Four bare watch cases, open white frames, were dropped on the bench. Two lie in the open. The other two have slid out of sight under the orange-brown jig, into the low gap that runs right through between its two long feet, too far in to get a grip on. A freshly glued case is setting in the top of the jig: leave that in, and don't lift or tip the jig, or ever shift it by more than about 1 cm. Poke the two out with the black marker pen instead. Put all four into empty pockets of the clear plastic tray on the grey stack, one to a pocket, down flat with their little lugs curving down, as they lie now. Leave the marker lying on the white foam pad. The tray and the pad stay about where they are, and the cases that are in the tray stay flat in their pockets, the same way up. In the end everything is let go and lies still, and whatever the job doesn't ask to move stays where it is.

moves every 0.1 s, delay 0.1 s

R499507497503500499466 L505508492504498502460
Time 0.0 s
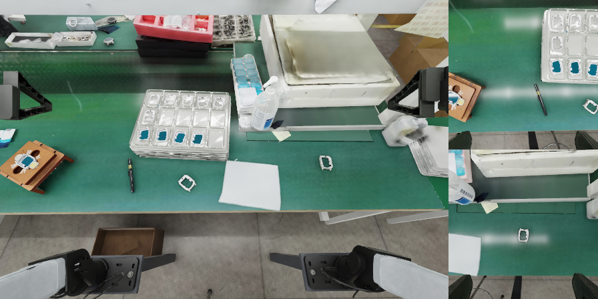C562 R585565302499586551600499503093 L409563304499588548600500501092

R498513495506501499466 L509516484507496504460
R497534498506502499484 L516535478512491503462
R497550502505503499500 L519549479516487501479
R497568505501504500500 L519565478517482499490
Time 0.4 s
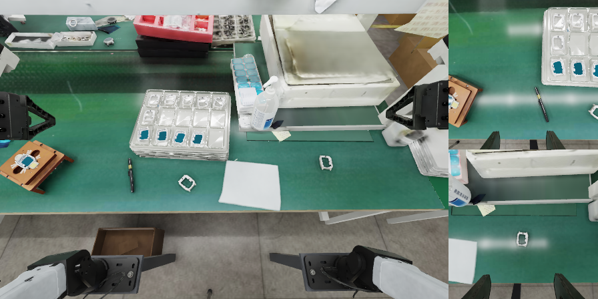C562 R585574303501583555600498502059 L413572301495582556600504503037

R498576507499506500500 L516572480518477498500
R498583507497507501500 L514572480519474498500
R498588506495507501500 L510570482520471498500
R498581504495507500500 L505568484517470501500
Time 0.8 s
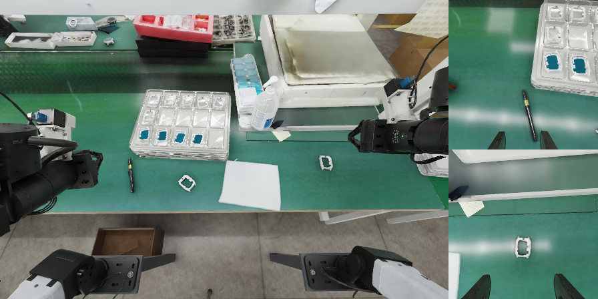C562 R584602307503584555600498497059 L424599295489570571599502513032

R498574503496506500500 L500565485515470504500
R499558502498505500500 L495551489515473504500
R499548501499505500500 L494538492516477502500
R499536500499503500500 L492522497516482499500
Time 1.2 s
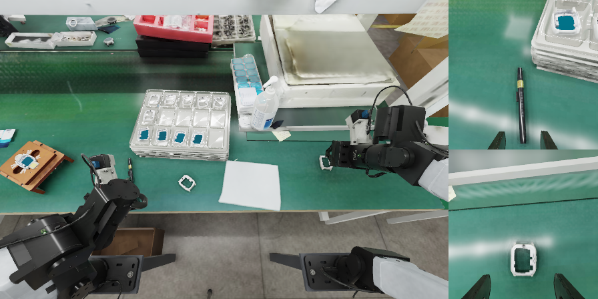C562 R583628308506585552600498492059 L429625289470561574594507532032

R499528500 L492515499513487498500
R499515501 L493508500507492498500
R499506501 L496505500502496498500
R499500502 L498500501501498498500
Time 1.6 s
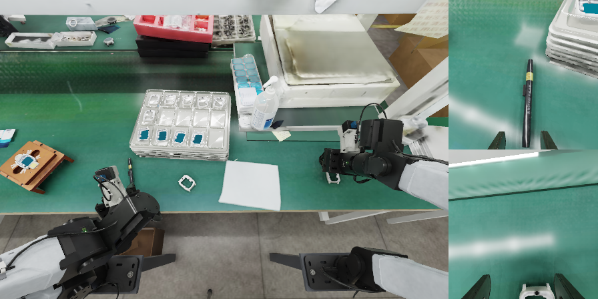C562 R583635307507586550600498490059 L428631288464556575591504541032

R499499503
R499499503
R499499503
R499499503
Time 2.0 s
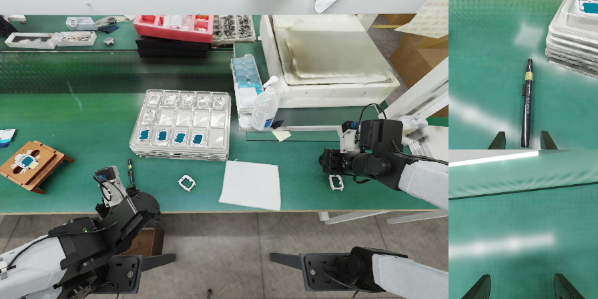C562 R583635307507586550600498490059 L428631288464556575591504541032

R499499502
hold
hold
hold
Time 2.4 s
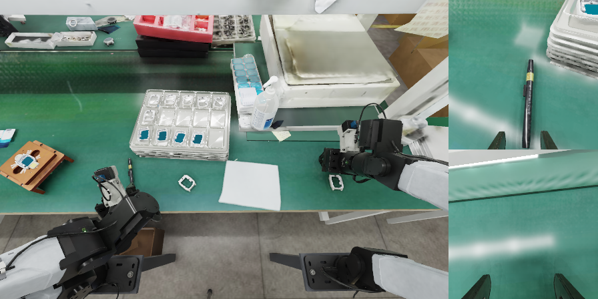C562 R583635308507586551599498490059 L428631288464556575591503541032

R500490492502499501500 L501510499
R502480484505497502500 L502520499
R505477471505495502500 L500525497
R507479465505493501500 L498524495498500503500
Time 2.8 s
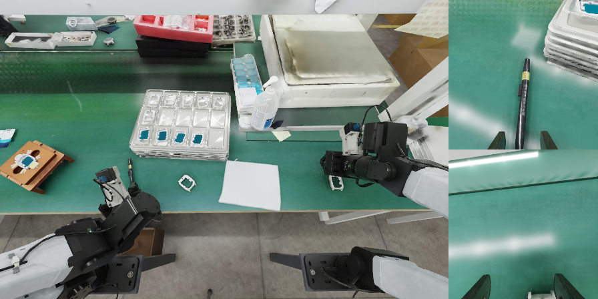C562 R584633304506585552599499490059 L428634289465556575591500542032

R504491465503492500500 L499513497
R502499471503492500500 L500506497
R501512483499494500500 L501501498
R500522491496496499500 L501501499
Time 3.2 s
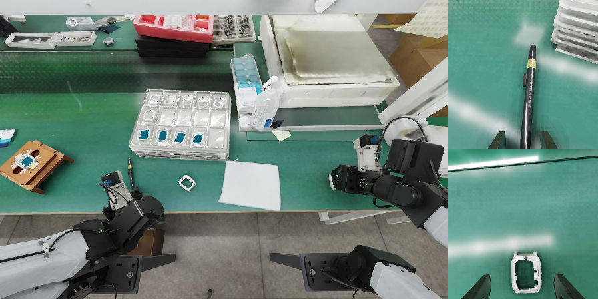C562 R586630293505584555600499492059 L428638288464556574590501543032

R499517496496497499500 L501501499
R499509497497498500500
hold
hold
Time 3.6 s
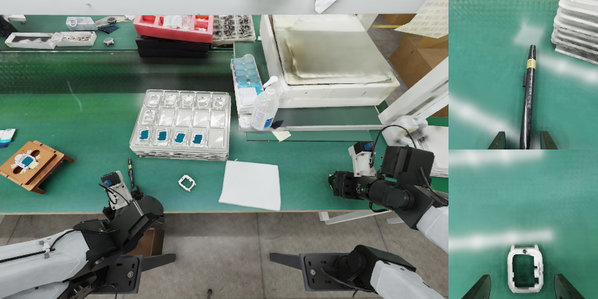C562 R586635291504586551600499494059 L428638288464556574590501543032

hold
hold
hold
hold
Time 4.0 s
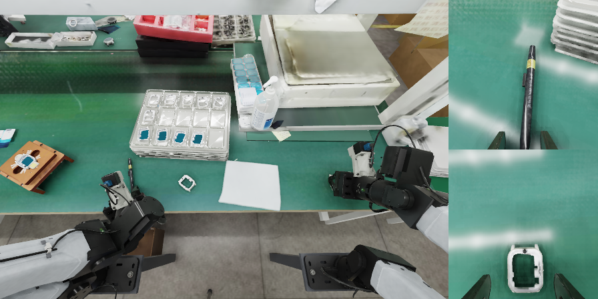C562 R586635291504586551600498494059 L428638288464555575590502543032

hold
hold
hold
hold
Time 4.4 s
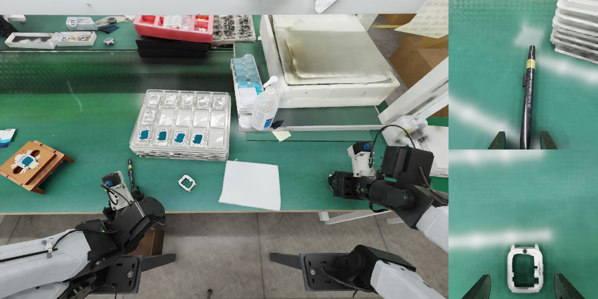C562 R586635291504586551600498496059 L428638288464555575591502542032

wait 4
R502505501 L502502499500500500468
R503512500 L503503498500500500468
R503518497 L501503498499500500491
R500522491497500501500 L500503499499500499493
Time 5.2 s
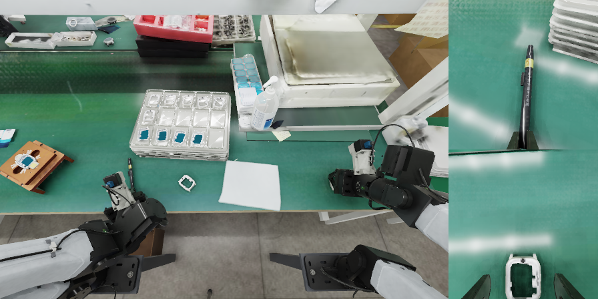C562 R587636293505584554600498495059 L428638288463554576591503542008

R499517491497500501500 L501503499499500499493
R499511492 L501503499498500499493
R499507493 L495489507501493494493
R499506494 L490476515503486489493
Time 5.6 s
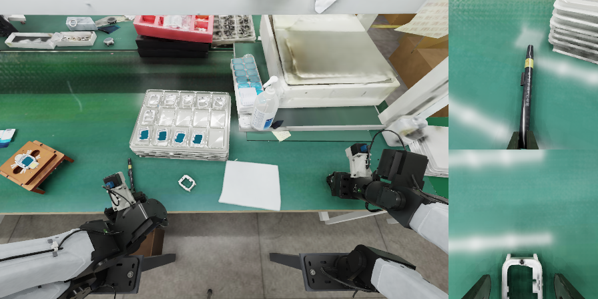C562 R587639293504585553600498496059 L428638288463554575591503542008

R499506494 L477476516502472489493
R499506494 L467480517500461492493
R499506494 L461484515501454492493
R499506494 L460483516505452491493
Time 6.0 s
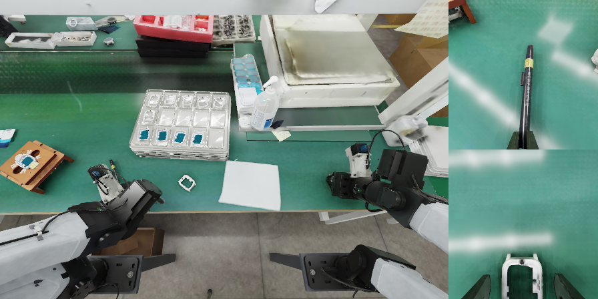C562 R587639292504585553600498496059 L418635289444561556575507566008

R500505495 L464487518509458491493
R500504497 L467493519510464492493
R500502498 L472504509506478496493
R500502498 L477512501502489499493
